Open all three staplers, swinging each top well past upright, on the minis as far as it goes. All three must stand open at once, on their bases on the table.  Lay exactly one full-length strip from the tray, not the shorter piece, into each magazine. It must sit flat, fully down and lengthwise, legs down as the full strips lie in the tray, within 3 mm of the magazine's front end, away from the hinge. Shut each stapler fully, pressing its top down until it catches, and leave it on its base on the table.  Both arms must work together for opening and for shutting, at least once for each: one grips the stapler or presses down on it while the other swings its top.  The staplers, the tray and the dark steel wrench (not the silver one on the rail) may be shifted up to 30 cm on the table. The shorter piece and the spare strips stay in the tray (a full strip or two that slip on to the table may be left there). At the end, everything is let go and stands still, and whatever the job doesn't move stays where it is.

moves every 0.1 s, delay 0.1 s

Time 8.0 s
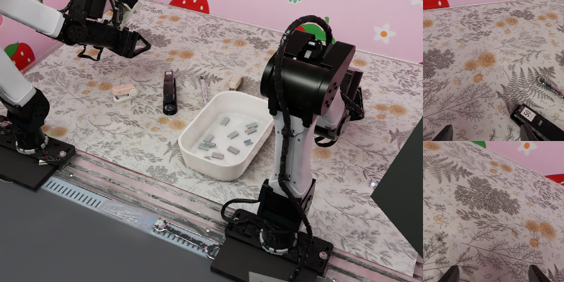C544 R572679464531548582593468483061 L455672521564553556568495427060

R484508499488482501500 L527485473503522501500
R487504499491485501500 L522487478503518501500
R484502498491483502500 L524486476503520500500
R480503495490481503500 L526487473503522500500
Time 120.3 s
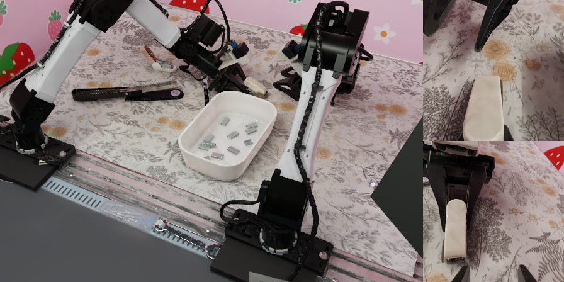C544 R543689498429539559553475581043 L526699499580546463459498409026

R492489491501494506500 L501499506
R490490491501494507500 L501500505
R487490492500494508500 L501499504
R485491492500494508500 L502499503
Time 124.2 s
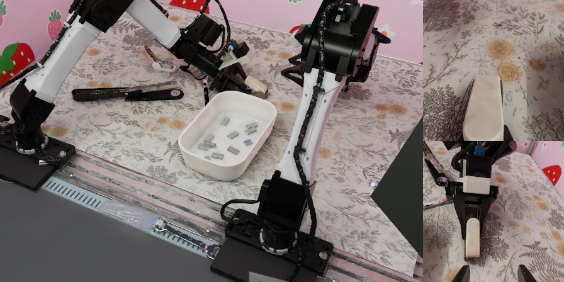C544 R543675493423534554549477584043 L527699500581547465460500408026

R467519512487492507500
R474519508487494506500
R485515504489497505500
R488512503491498504500
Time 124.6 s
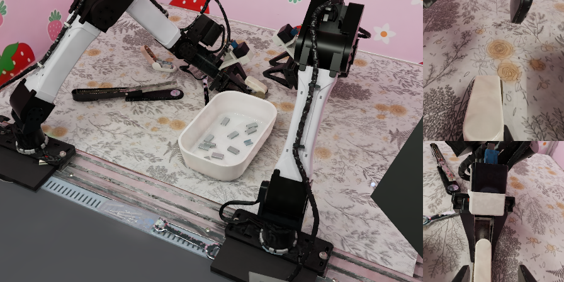C544 R534678496418535545543486589043 L527699500581546464460500408026

R490511503491498504500
R489511504492498504500
R489512503493498503500
R492511501493498503500
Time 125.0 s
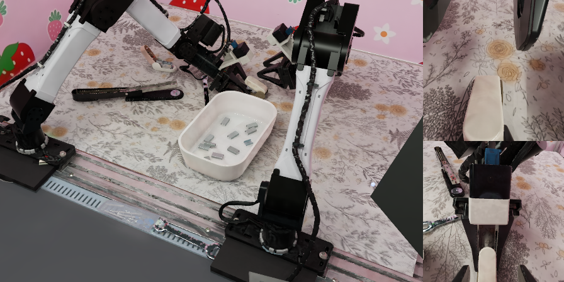C544 R531680497416535541541492591043 L527699500581546464460500409026

R493510502494499503500
R493510503494499503500
R492511502494498503500
R492511502495498502500
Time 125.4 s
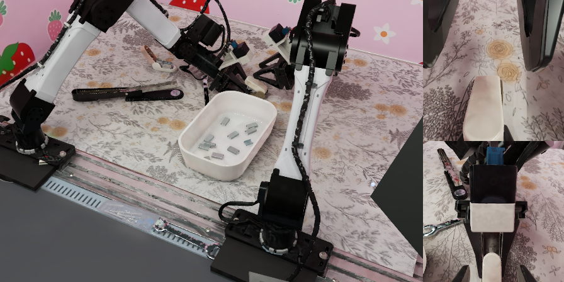C544 R528681498415535539540495591043 L527699500581546464460500409026

R495509502495499502500
R498508501496499502500
R500507501497500502500
R500507501497500502500
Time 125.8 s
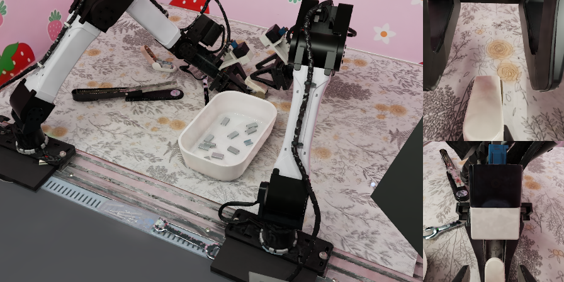C544 R527681498414535537539497592043 L527699500581546464460500409026

R500507501497500501500
R500506501
R500503501
hold
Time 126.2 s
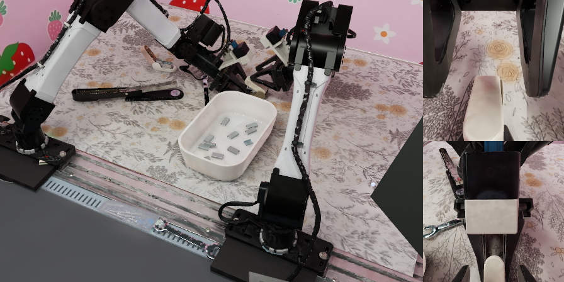C544 R527683498414535537539500592043 L527699500581546464460500409026

hold
hold
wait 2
R500509502505502498500
R499517504508505495500
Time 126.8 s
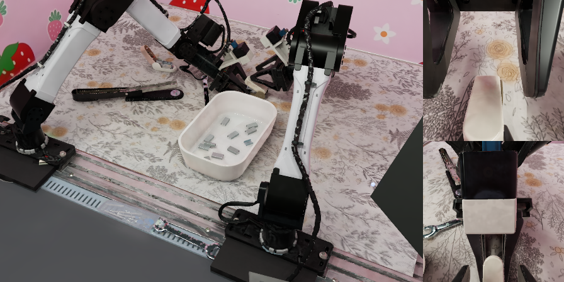C544 R527683498414535537539500592043 L527699500581546464460500409026

R499517503508505495500
R500511506512507493500
R502502512519509490500
R504497511517508491500
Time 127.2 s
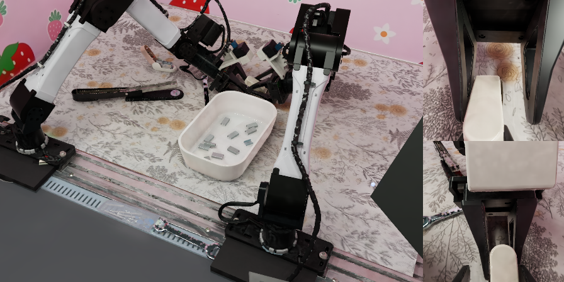C544 R525692497416535541543497590043 L527699500581546464460500409026

R504492511516509491500
R503492509515509492500
R503491507512508493500
R503489507509506495500
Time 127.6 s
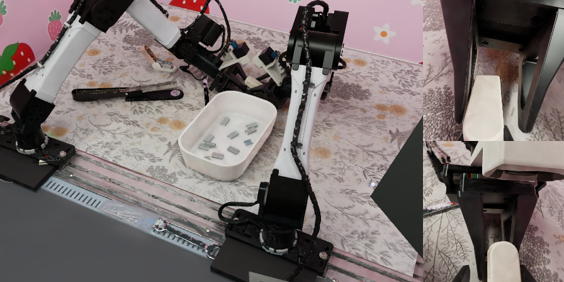C544 R525694497421534550548485586043 L527699499581546464459499409026

R503488507507504496500
R504487506507503496500
R504487505506503496500
R504488504506502496500
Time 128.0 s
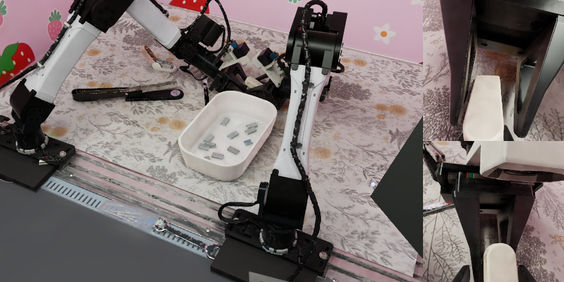C544 R525694498422534553550482585043 L527699499581546463459499409026

R503489503505502497500
R502490503504501498500
R501495502
hold
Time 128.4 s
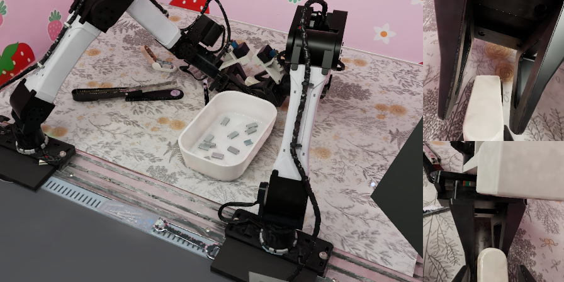C544 R526691499424534556551477583043 L527699499581546464459499409026

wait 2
R502501502
R503500505
R504500507
R505499510
R506501510500500500500
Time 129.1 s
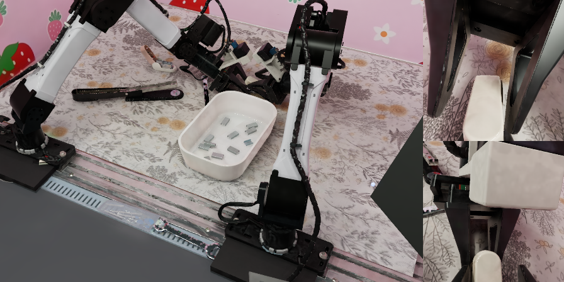C544 R526690500425534556551476583043 L527699500581546464460500409026

R505504508
R504506506 L499500498
R504507505 L499500497
R504507505 L498500497
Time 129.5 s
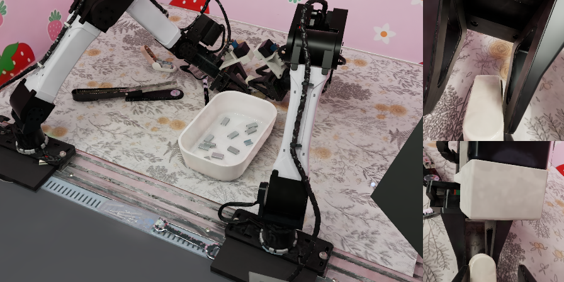C544 R526689501424534556551476583043 L527699500581547465460501408026

R503507505 L498500497
R503507505 L498500497
R503506504 L499500497
R503506503 L499500496
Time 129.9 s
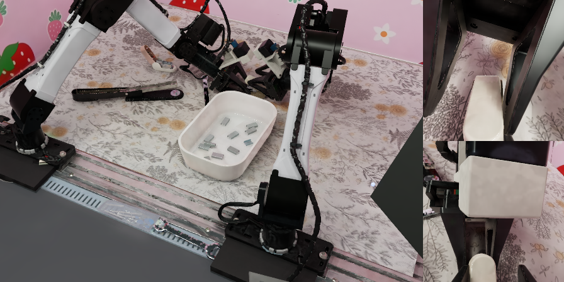C544 R526689502423533555550477583043 L527699501582547466461501408026

R503505502 L498500496
R504505501 L498500497
R504504501 L498500497
R503503501 L499500496
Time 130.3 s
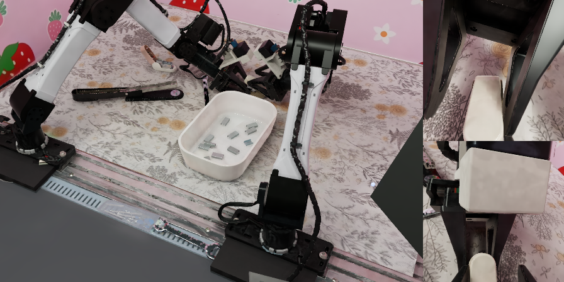C544 R526689502423532555550477584043 L527699501582547466461501408026

R503503501 L499500496
R503502501 L499500497
R503502501 L499500497
R503502501 L499500497
R503502501 L499500497
R502502501 L499500497
R502501501 L499500497
R504495500 L499500497
R505489499 L499500498
R507485499 L499500498
R508479498 L499500498
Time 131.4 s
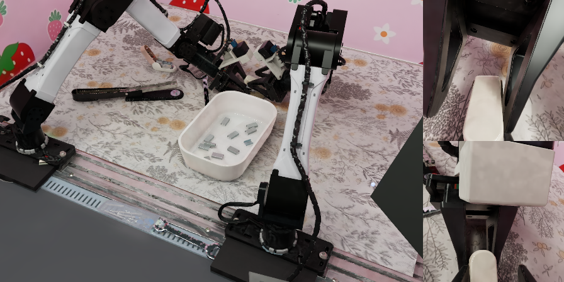C544 R526691501423534555550478584043 L526699501581547465460500408026

R510475499
R511471499503500499500
R513467499505499499500
R515466499506499500500
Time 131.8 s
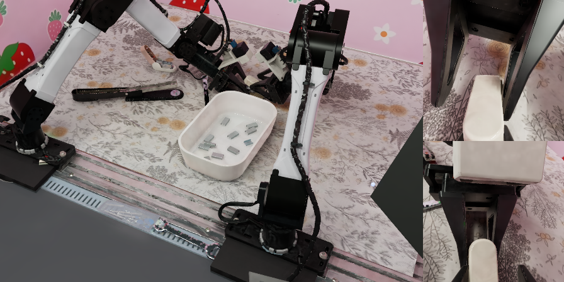C544 R528692500424537554551482584043 L526699500581546464460499409026

R516465499507499500500
R516464499508499500500 L501500502
R516464499509499500500 L501500502
R516465499509498500500
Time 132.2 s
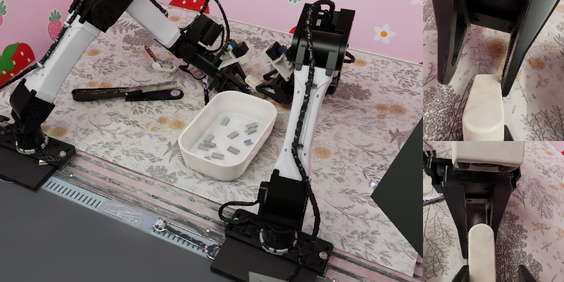C544 R532691499425539554552483584043 L526699500581546464459499409026

R515466500509498500500
R514467499509497501500
R512470499509497501500
R507474496507496503500 L501500502
